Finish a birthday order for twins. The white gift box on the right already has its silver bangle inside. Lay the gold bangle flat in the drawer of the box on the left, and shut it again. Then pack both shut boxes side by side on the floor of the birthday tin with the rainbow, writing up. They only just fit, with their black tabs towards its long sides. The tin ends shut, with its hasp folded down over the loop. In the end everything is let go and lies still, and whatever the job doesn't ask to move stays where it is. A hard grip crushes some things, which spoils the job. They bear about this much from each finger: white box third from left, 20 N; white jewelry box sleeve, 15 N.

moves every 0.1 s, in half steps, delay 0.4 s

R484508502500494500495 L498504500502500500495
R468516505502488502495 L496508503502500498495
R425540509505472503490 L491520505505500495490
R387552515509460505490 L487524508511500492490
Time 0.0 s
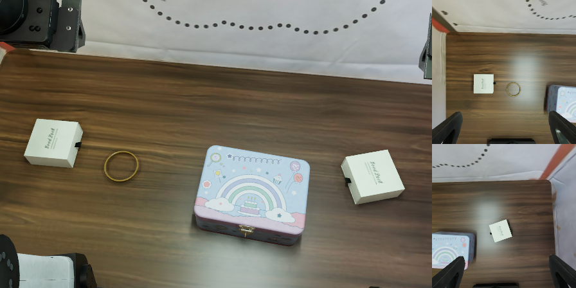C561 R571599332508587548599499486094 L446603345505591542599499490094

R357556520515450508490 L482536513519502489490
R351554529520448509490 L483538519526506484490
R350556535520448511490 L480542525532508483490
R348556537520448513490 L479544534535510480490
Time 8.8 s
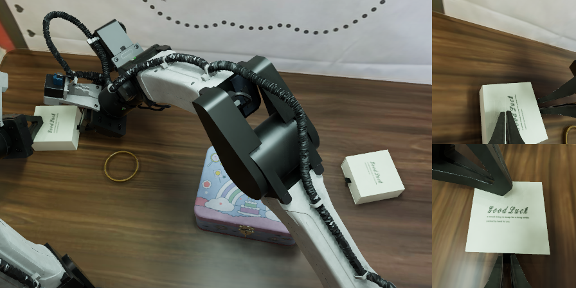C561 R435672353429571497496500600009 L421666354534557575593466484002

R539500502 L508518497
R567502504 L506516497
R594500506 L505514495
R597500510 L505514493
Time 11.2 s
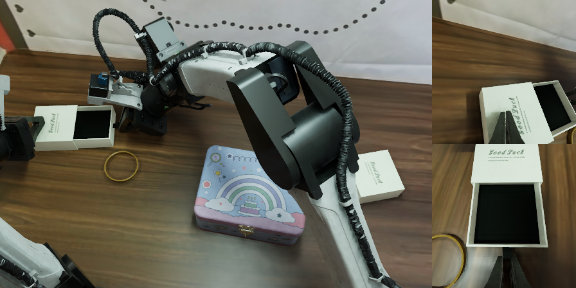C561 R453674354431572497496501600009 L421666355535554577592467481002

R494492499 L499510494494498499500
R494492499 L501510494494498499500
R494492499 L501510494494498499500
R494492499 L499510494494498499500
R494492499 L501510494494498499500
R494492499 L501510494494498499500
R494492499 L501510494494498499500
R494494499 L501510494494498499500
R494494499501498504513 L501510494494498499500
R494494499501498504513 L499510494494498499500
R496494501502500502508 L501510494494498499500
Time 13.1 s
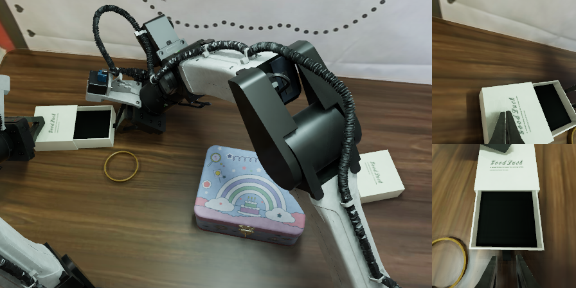C561 R452671354429570496495501600022 L421666355536553577592467480006

R608412476492546487495 L608434476467444521500
R636446461487566482495 L617462468461428522500
R644478464487578478495 L606486464457414523500
R644504476488584477495 L587512460457402525500
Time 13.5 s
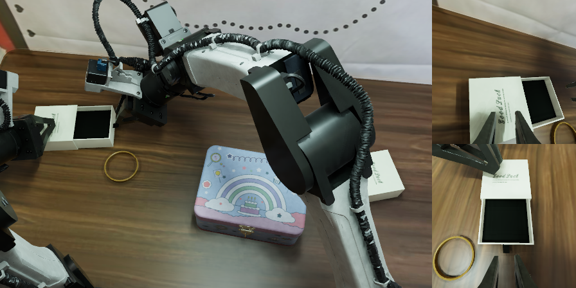C561 R454662355428569499497499600017 L427662352529564571594469490021

R645518484488586475500 L572512469466396529500
R642528489490586477500 L538510494487408524500
R638534491493584479500 L515514506506424515500
R611538497495568481500 L492516515519444503500
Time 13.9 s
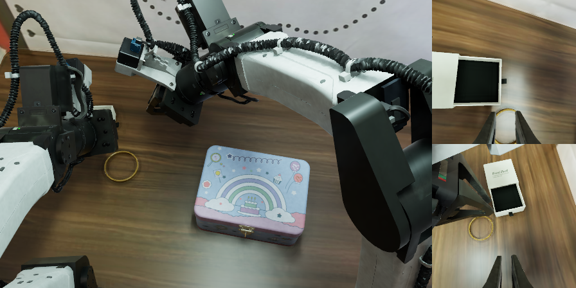C561 R473647347433573515524502597010 L455661344507584554598485510021

R581536502496552484500 L500516524522466497500
R552528512498534486500 L508502529523480490500
R536526511500522488500 L515492532523488488500
R524520511500514490500 L522480539524492486500
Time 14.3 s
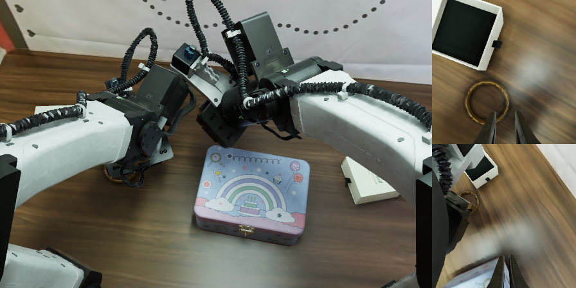C561 R493648342449579534559504581006 L463670339475591534590509542021

R522520509501510492500 L522478539522494487500
R517518507501508492500 L522480537522496487500
R517520507501508492500 L522480537520496487500
R515518506501506492500 L521480533519496489500
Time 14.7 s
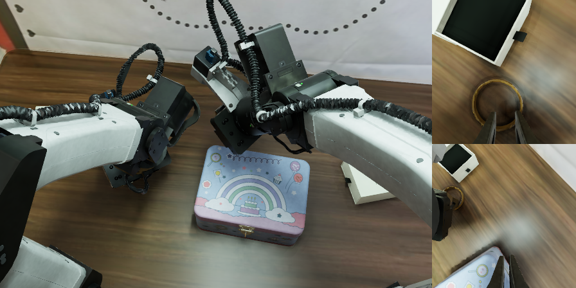C561 R499649342456581539570503571006 L460674337469590531586512550021

R511514504499504494500 L516482526515498492500
R507510503 L513484520511500494500
R502508502 L508486515507500495500
R500506500 L505488509506500497500
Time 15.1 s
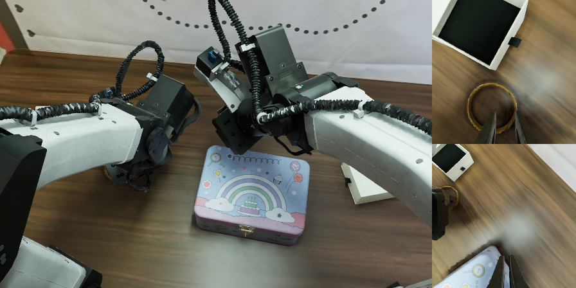C561 R500650343459581541572502569006 L461673339471589535585508552021

R498508500 L505490507
R498506498 L503494506
R498506500 L503496504
hold
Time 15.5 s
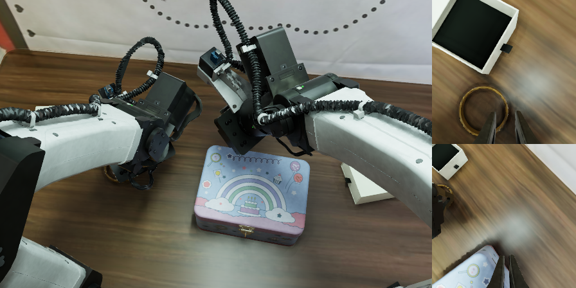C561 R501651343461582542573500568006 L462672341472588538585503553021

hold
hold
hold
hold
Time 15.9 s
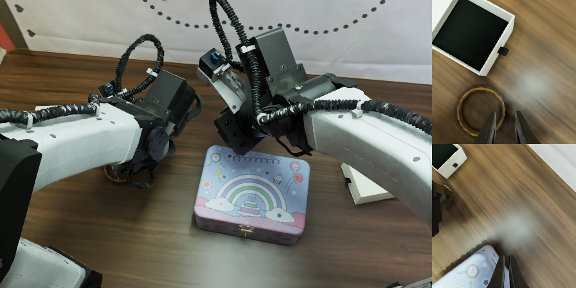C561 R501652343461582542573500568006 L463671342473588539585502553021

L498512498
L497522496
L497534494
L495544491
L492546485494500503500
L491538483492500503500
L492526485494500503500
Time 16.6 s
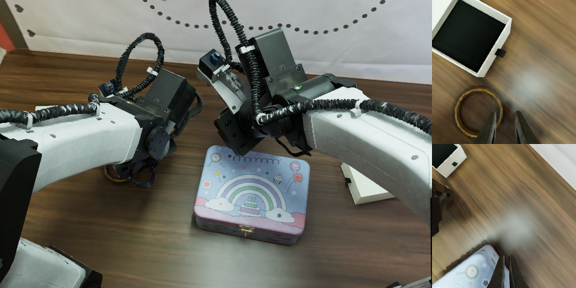C561 R501652343461582541573500568006 L464671343474587541585500553021

L492524485494500503500
L491524483492500503500
L489526481492500503500
L491522483492500503500
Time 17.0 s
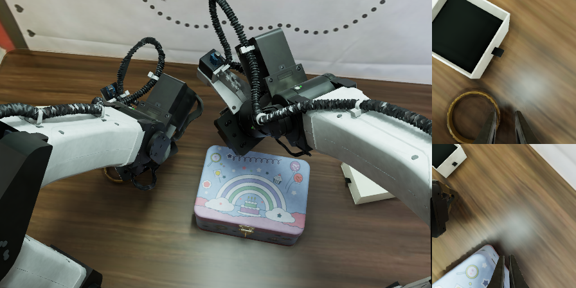C561 R501652343461582541573500568006 L464674343474587542585499553021

L494514489
L497506496
hold
L500502498500500500495
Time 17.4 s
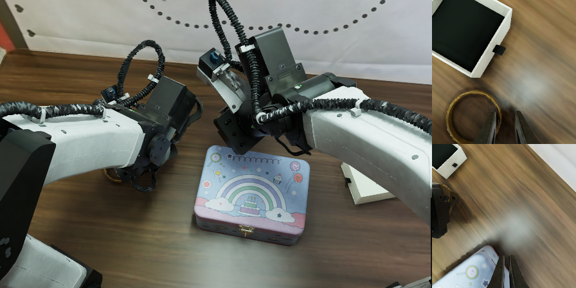C561 R501652344461582542573500568006 L463676342473588540585501553021

L500502498498500500495
L500502498498500500490
L500500500500500500491
L500500500500500500493
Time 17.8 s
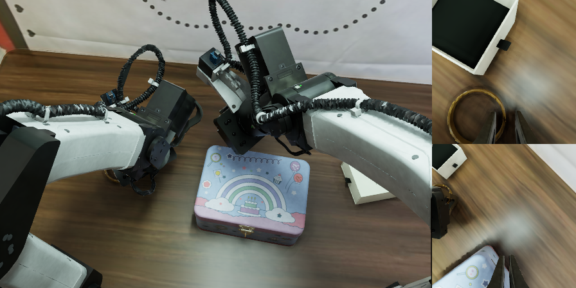C561 R501652344461582542573500568006 L463676341473588540585502553021

L500500500500500500495
L500500500500500500495
L500500500500500500495
hold
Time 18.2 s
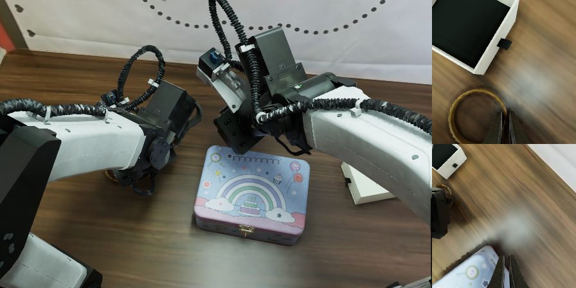C561 R501652344461582542573500568006 L463677341473588540585502553007

L500500500500500500505
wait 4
L502482498
L502464498
L502426502
L503388510
L494392554501482482500
L474420583495466468500
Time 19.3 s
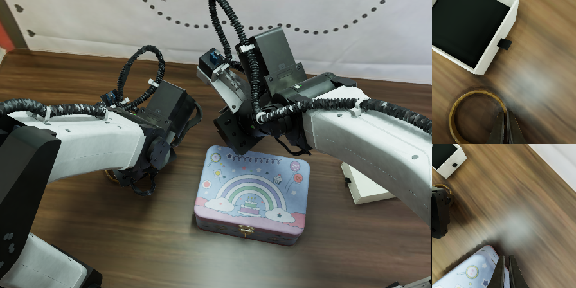C561 R501652344461582541573500568006 L463677341473588539585502553005

L458464593486458462500
L465492586484462460500
L477512550485480468500
L482518525490492477500
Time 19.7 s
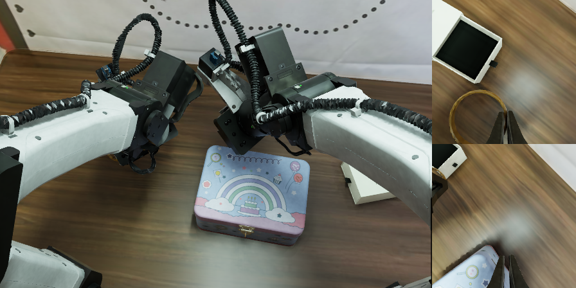C561 R501652344461582541573500568006 L463662348476587543582495557005

L482520503494500485500
L482522501497504490500
L490518500497506492500
L498512502499506494500
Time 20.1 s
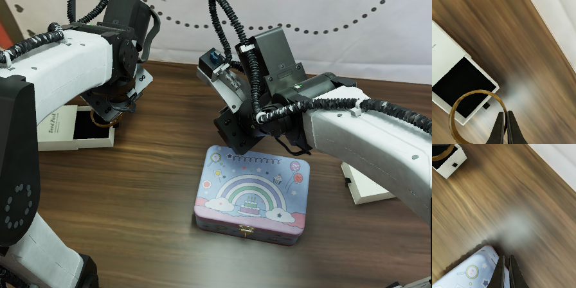C561 R501652344461582541573500568006 L455661362481592534567487573005

L507504507501506496500
L507502507501506496500
L507502505501506496500
L507502503501506496500
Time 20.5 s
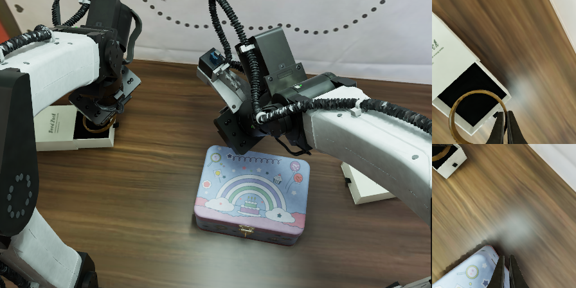C561 R501652344461582541573500568006 L451664362483594531565487575005

L507502503
hold
hold
hold
